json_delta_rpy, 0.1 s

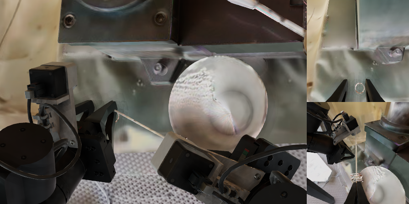R 191 13 123, 47 82 -32, 87 -50 0, 2. L 247 171 32, 72 -4 -69, -7 -100 -1, 29. Camera 151 -200 722, 14 39 -91, 6 -92 -39

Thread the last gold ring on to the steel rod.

{"right": {"grip": 0.00}, "left": {"position": {"x": 0.5, "y": -1.9, "z": 1.3}, "rotation": {"roll": -1.2, "pitch": 0.4, "yaw": 0.0}, "grip": 0.31}}
